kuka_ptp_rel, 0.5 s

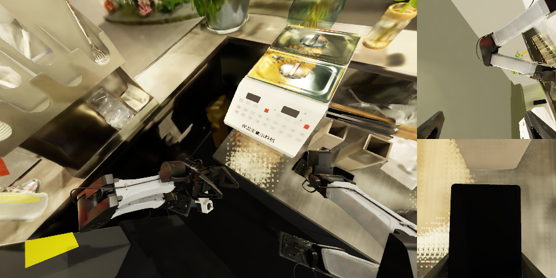R joints 12 92 40 -11 14 27, 338 -280 27, 48 -14 -86, -31 -95 -2, 70. L joints -41 69 17 85 56 95, 106 33 312, -20 -93 31, 50 -36 -78, 94. Camera 62 4 734, 39 28 -88, 31 -94 -16

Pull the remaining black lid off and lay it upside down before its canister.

R: PTP_REL {A1 0.05, A2 -0.05, A3 -0.09, A4 0.24, A5 0.12, A6 -0.23}
R: GRIP(29.0)
L: GRIP(94.4)
